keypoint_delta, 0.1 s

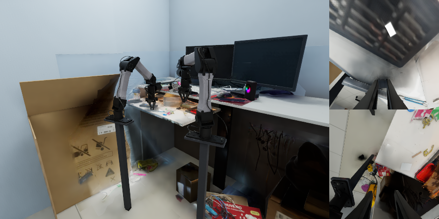R 127 292 1103, -2 100 1, 40 0 92, 42. L -114 436 1379, 1 100 -1, 99 0 16, 16. Camera 450, -1 31 95, 100 2 0

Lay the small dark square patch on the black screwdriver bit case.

R500500500498500496502500504 L501474501491500501501499502
